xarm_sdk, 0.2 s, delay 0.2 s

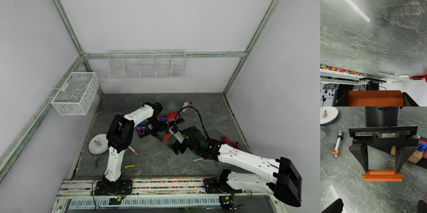R 216 -35 162, 48 60 -64, 77 -64 -2, 92. L 270 19 95, -40 -47 -79, 76 -65 0, 65. Camera -114 58 871, 64 -2 -77, -2 -100 1
right.set_servo_cartesian([216.4, -35.1, 161.9, -178.6, -50.3, 49.3])
right.set_gripper_position(842)
left.set_servo_cartesian([270.2, 18.8, 94.8, -179.7, 38.0, 49.9])
left.set_gripper_position(593)

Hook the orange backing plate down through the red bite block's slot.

right.set_servo_cartesian([216.5, -35.1, 162.0, -178.6, -50.4, 49.2])
right.set_gripper_position(850)
left.set_servo_cartesian([260.7, 16.3, 101.0, -178.5, 39.5, 51.3])
left.set_gripper_position(491)
